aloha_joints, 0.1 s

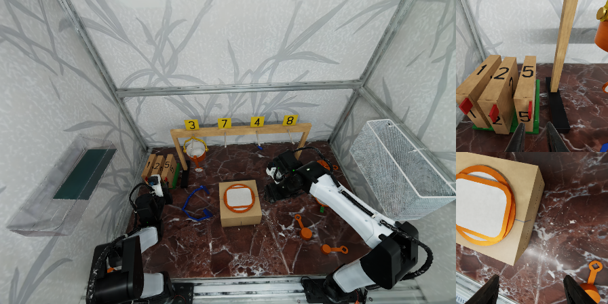R joints 28 91 83 -64 -9 14, 297 -116 178, 18 29 -94, 30 -93 -22, 63. L joints 13 84 23 47 10 2, 394 357 134, 97 2 -24, 3 -100 1, 23. Camera -54 50 869, 65 1 -76, -2 -100 -3
[0.219, 1.461, 0.398, 0.817, 0.166, 0.035, 0.25, 0.491, 1.595, 1.457, -1.117, -0.163, 0.237, 0.69]

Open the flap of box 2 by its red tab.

[0.331, 1.420, 0.476, 0.595, 0.322, 0.123, 0.24, 0.491, 1.595, 1.457, -1.117, -0.163, 0.237, 0.70]
